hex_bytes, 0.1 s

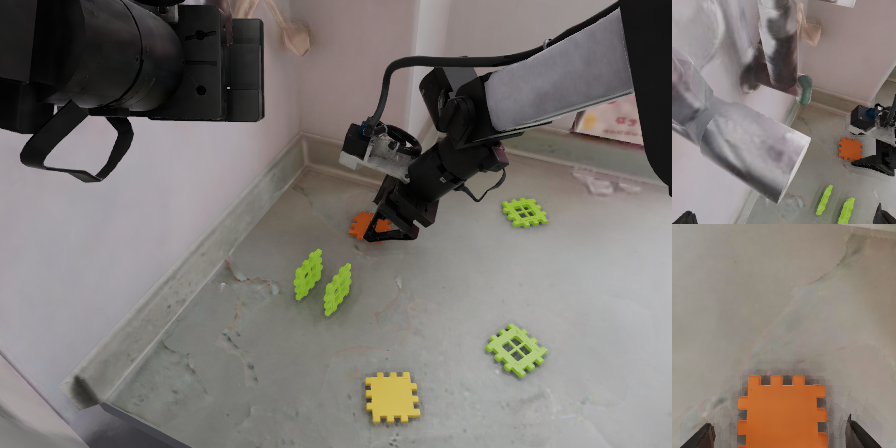R 46 467 490, -60 78 17, 27 0 96, 69. L -118 180 346, 4 55 84, 100 1 -6, 92. Camera 494, -2 70 71, 100 2 0

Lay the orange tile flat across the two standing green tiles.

7F77FE81A8008008003C6800800800800800800000
